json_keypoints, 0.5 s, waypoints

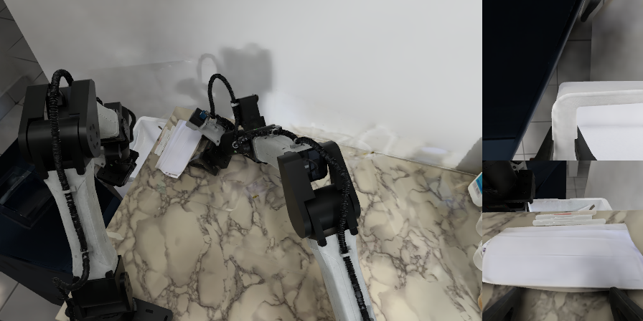R 418 226 13, 1 83 -55, 100 -2 0, 86. L 317 423 -70, 2 24 -97, 100 0 2, 16. Camera -100 -45 759, 56 17 -81, 30 -96 0
{"right": {"points": [416.2, 126.2, 79.3, 365.1, 227.0, 12.9, 470.8, 225.1, 12.7]}, "left": {"points": [314.2, 393.7, 46.6, 334.7, 423.1, -69.3, 298.4, 423.1, -70.1]}}

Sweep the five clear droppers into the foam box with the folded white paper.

{"right": {"points": [416.7, 166.1, 66.3, 371.3, 266.6, -4.4, 475.8, 258.5, -5.2]}, "left": {"points": [314.3, 393.8, 46.7, 327.5, 423.1, -69.4, 305.8, 423.2, -69.9]}}
